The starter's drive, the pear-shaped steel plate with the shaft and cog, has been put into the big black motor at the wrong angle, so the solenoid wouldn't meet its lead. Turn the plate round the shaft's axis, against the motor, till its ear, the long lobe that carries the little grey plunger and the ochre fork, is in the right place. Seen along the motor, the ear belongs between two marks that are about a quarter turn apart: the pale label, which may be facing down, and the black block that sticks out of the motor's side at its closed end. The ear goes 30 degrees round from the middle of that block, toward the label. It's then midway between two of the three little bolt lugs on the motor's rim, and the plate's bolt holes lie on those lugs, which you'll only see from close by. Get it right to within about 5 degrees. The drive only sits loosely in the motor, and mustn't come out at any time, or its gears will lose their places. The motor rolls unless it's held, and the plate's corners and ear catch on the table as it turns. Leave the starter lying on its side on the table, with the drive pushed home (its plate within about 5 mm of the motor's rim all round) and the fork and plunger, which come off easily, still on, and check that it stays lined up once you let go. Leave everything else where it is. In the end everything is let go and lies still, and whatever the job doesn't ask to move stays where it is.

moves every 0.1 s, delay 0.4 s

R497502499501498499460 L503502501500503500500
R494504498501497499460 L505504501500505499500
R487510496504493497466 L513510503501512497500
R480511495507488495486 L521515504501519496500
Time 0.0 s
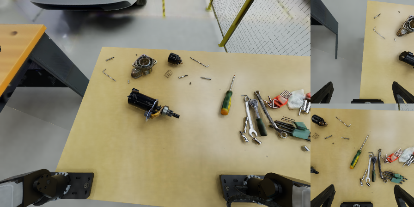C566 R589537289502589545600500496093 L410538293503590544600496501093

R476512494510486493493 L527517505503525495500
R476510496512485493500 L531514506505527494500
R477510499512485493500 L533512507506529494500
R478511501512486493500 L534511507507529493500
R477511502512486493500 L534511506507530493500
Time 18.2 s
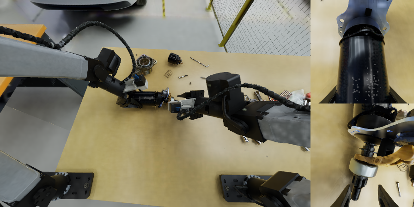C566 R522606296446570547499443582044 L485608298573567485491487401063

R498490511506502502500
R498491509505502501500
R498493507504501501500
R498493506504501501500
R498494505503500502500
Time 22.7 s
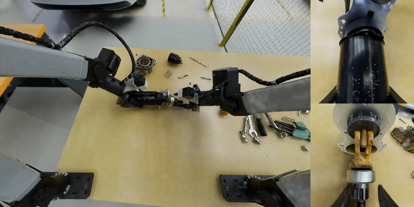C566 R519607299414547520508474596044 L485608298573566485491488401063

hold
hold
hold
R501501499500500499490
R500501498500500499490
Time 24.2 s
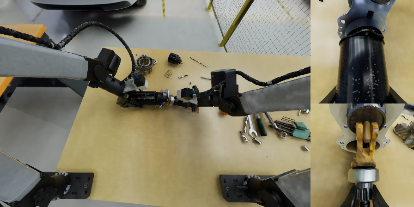C566 R519609298415549519508476597026 L485608298573566485491488401063

R502502499499501498490 L500499500
R503504499498502496490 L501499500500500498490
R504502498497503492490 L501498500500500497490
R505501498497504489490 L501497500500500496490
R504499497497505488490 L501497500500500495490
R504496499499505488490 L500497500500500495490
R503495500499504489490 L500497500500500495490
R501494500500504490490 L500498500500500496490
R501494500500503491490 L500498500500500497490
R501494500500503492490 L499499500
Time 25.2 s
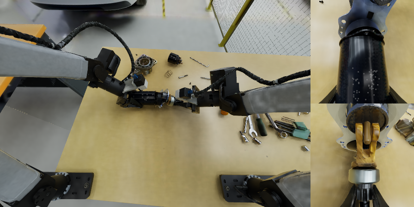C566 R519609298418554520509477597026 L485608298574565485490488401063

R501494500500503493490
R501495500500503493490
R501495500500503492490
R501494500500503492490
R500494500499503492490
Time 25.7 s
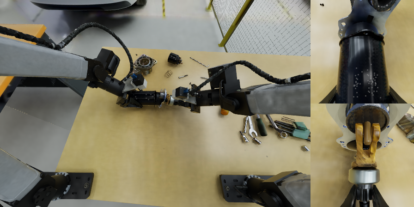C566 R519608297426563522509476597026 L485608298576563484489488401063

R500494499499503492490
R499493500500502493490
R498492500501502494490
R498492500501501495490
R497492501501501497490
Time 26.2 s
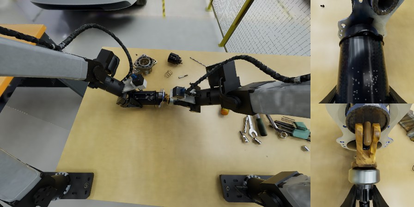C566 R519606297431569523508476597026 L485608298577562484489488401063

R496492501
R496492501
R497492501
R497492501
R497492501
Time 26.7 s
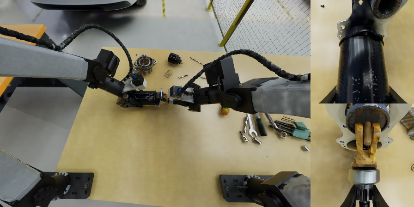C566 R519605297435572524508475596026 L485608298577562484489489401063

R497493501
R497493501
R497494501
R497494502
R498494502
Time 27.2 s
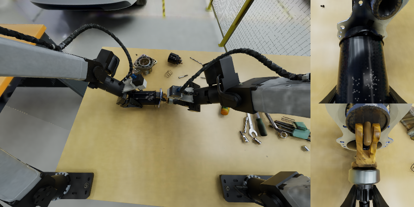C566 R519605297436573524508475596026 L485608298577562484489489401063

R498495502
R498495502
R498495502
R497495502
R498495502
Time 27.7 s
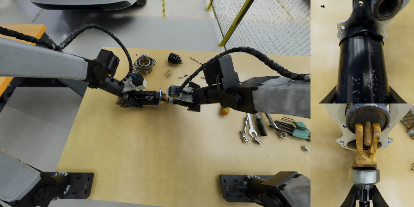C566 R519605297438574524508475596026 L485608298577562484489489401063

R498496502
R498496502
R498496502
R497496502
R498496502
R499497501500500499490
R499498500499500497490 L501500500
R499498500498500495490
R498498500499500493490
R497497501500500492490
R496497501500500492490
R495497502500500493490
R494496503501499494490
R494496504501499496490
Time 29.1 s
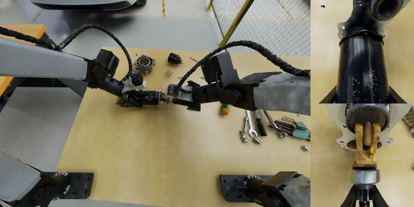C566 R518604297440577523507477597026 L485608298577562484489489401063

R493496504502499497490
R492496505
R492497505
R493497505
R493498505
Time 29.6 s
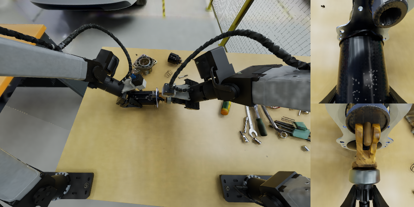C566 R517602297446581522505477597026 L485608298577562484489489401063

R493498505
R493498505
R493498505
R494498505
R495498504
R497499504
R498498504
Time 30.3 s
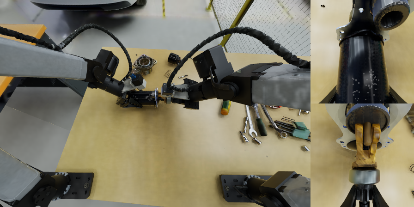C566 R517602297448582522504477597026 L485608298577562484489488401063

R498498504
R498498503
R498497503
R498497503
R499498503
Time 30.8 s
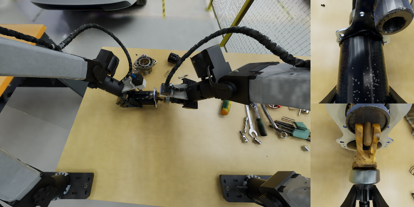C566 R516602297448583522504477597026 L485608298577562484490487401063

R499498503
R499498503
R499498502
R500498502
R500499502
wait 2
R501500498497500499490 L500500500
R502502495494501498490 L500500499
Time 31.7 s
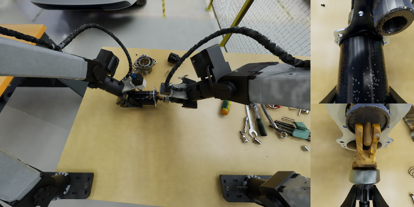C566 R516602298447582522504476597026 L485608298577562484490487401063

R502502492490502497490 L500500499500501500490
R502503489486503497490 L500500498
R501502487483504497490 L500500498500502500490
R500502486480504497490 L500500497500503500490
R499501486479504498490 L499500497500504500490
R498500486479505500490 L499500497500504500490
R498499486479505501490 L500500496500504499490
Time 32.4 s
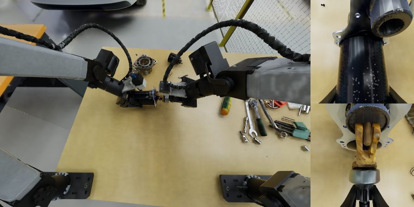C566 R515602298449584518504481598026 L485608298577562484490487401063

R498499484478506503490 L500500495501504499490
R498499484478506503490 L501500494501505499490
R498499483477506504490 L501500494501505499490
R497498483477506504490 L501500494500505499490
R497498483477506505490 L501500493499505499490
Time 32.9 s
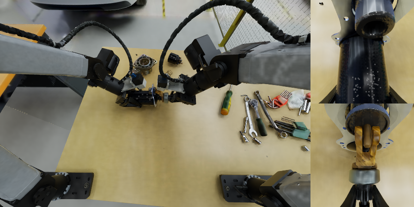C566 R515602297452587506509499600026 L484608299575563482488487402063

R497497483477506505490 L501500493499505499490
R497497483476506505490 L501500493499505499490
R496496482476506506490 L501500492499505499490
R496496482476506506490 L502500492498505500490
R496496482475506507490 L502500491498505500490
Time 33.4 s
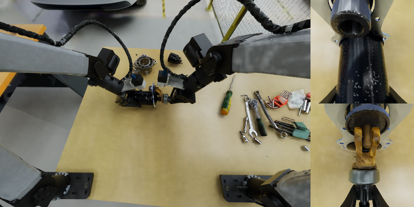C566 R514602295449586492515518597026 L484608298575564481484489402063

R496496482475506507490 L502500491498505500490
R496496481474506508490 L502501490498505501490
R496496480474507508490 L503501490498506501490
R497496480473506509490 L503501490498506501490
R497495480473506509490 L503501489498506502490
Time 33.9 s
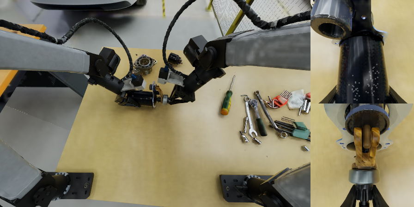C566 R514602294445581480520537591026 L484608299573565479480490402063

R498495480473506509490 L504501489498505502490
R499495479473505509490 L504501488498505502490
R499494478473505509490 L505501487497505502490
R500494478473504508490 L505501487497505502490
R501493479474504508490 L506501487496504502490
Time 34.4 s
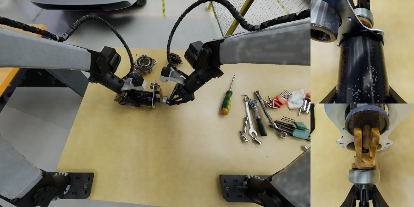C566 R513604293437572469522554581026 L483608299571567477477491403063

R501494478474503507490 L506501487496504502490
R502494478474502507490 L506501486496504502490
R502494477474502507490 L506501485496503502490
R502495478475502506490 L505501484495503502490
R502496478476503504490 L505501484495502503490
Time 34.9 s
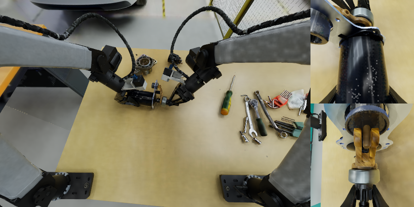C566 R512605293431561462520567571026 L483609300569569477475493403063

R502497479478503503490 L504501485495502503490
R501498480479503502490 L504501485495502502490
R501498480480503502490 L503501485495502502490
R501497480481502502490 L503501485495502502490
R501497480481503501490 L503501485495502502490
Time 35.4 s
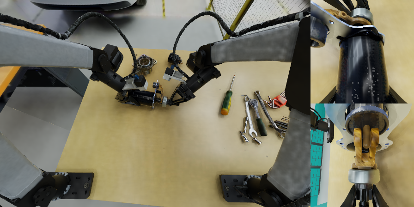C566 R513605293427553457516575564026 L484609300568570477474494404063

R501497480481503501490 L503501485495502502490
R501497480482503501490 L503501485495502502490
R501498481483502501490 L503502485495502502490
R501497482485502500490 L503502484494502502490
R501497483487501499490 L502502484494501502490
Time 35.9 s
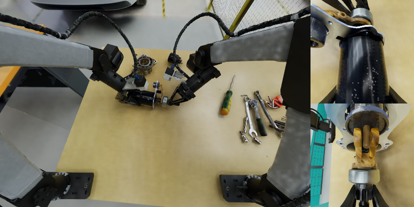C566 R513605293427552456516576563026 L484609300568570477474494404063

R501497484490500498490 L502502485494501502490
R501497487492499498490 L502502487495501501490
R501498490495499498490 L501502490496500501490
R500498493497499498490 L500501492496499501490
R500499494497499498490 L500501493497499500490
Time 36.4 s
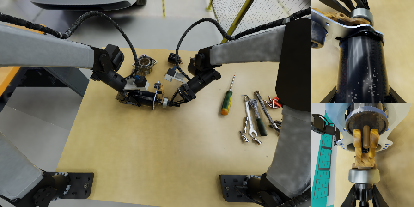C566 R513605291424545454515582555026 L484609299567570476472493404063

R500499495 L500501494497499500490
R500499496 L500501494497499500490
R500499496 L500501495497499500490
R500499496 L500501495497499500490
R500499496 L500501495497499500490
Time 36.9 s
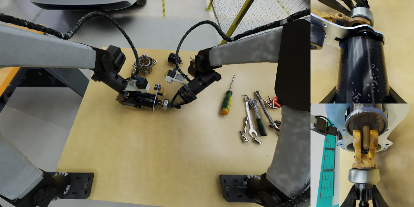C566 R514605290424543452516585551026 L485609298566571474471492405063

R500500497 L500501495
L500501495
L500501496
L500501496
L500501497
L500501497
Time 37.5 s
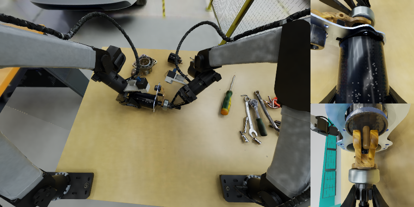C566 R514605289424543451517586549026 L485609297566571474471491405063

L500501497
L500501497
L500501497
L500501497
L500501497
L500501497
L500501497498499500531
L500501497498499500531
L496503500500499502520
R502500502 L491508504501499504500
R502500502 L490509504502499505500
R501500502 L490509504502499505500
R501500502503499500519 L489507505502499505500
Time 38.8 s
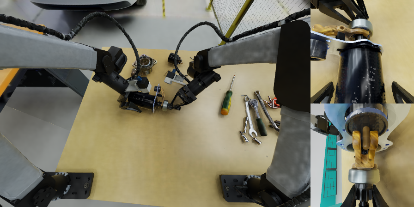C566 R513604288424543450517586548026 L487607295568567471470489405091

R501500502503499500519 L487506505502499505500
R505500504503499500513 L483500507502499505500
R510501508504499498500 L478495510503499505500
R516498511504500498500 L473488514503499505500
R521495515503500497500 L469481519505499504500
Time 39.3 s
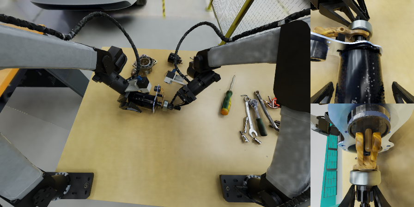C566 R513604288424542450516586548030 L487607295569566471471489405092

R526491517506500496500 L467475525506499503500
R531488517508500494500 L466474524507499503500
R533489512510499492500 L467475521506500504500
R533486510512497490500 L467476518506500504500
R529487509513497489500 L470479516506500504500
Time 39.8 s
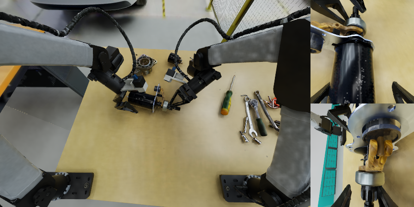C566 R513601290423541451513585551043 L483604294568566468470484406092

R527490507511497489500 L472482514506500505500
R523499503507497489500 L477488512505500505500
R520505501504497490500 L481493512506500505500
R518508501503498490500 L483497512506500505500
R517508501502498491500 L484498512506499505500
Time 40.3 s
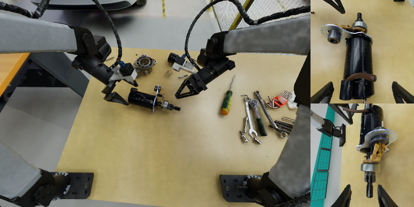C566 R519593295422545457513579559043 L476596299569565469471486405092

R517508501502498491500 L484498513506499505500
R517508501502498491500 L484498514507499505500
R515507501502499492500 L486498512506499505500
R511506500502498493500 L491499508505500504500
R507504499502498495500 L496501503502500503500
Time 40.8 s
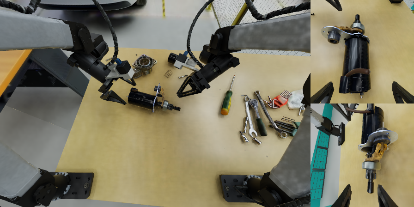C566 R520592295423548458514577562043 L474594299569565468470485406092

R504502499501499497500 L499502501
R502501500
hold
hold
hold
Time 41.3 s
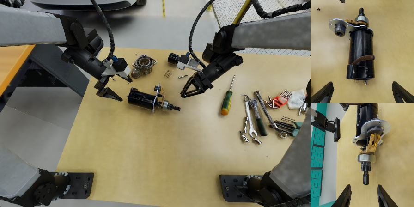C566 R524594296427553458518575564043 L470593302566570472471489405092

hold
hold
hold
hold
hold
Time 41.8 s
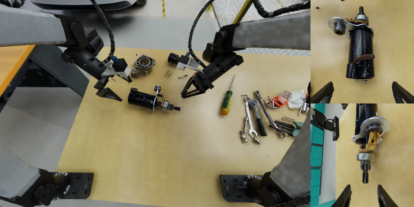C566 R524594296427554458519575564043 L470593302566570472471489405092

hold
hold
hold
hold
hold
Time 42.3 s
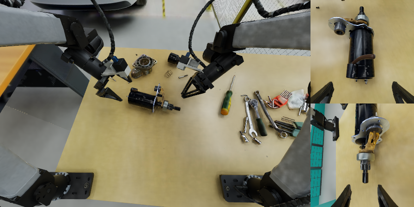C566 R524594296427554458519575564043 L470593302566570472472489405092

done
